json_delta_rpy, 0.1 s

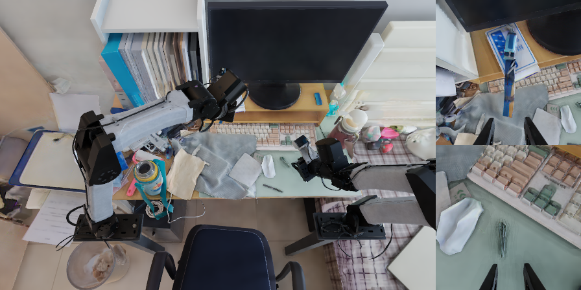R 229 -260 53, 52 35 -78, 55 -84 -2, 29. L 336 18 245, 59 -16 -79, -25 -97 0, 33. Camera -153 28 895, 48 1 -88, 0 -100 -1

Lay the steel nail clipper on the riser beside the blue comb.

{"right": {"position": {"x": -1.9, "y": 0.8, "z": -2.6}, "rotation": {"roll": -0.1, "pitch": 0.3, "yaw": 0.2}, "grip": 0.32}, "left": {"grip": 0.36}}
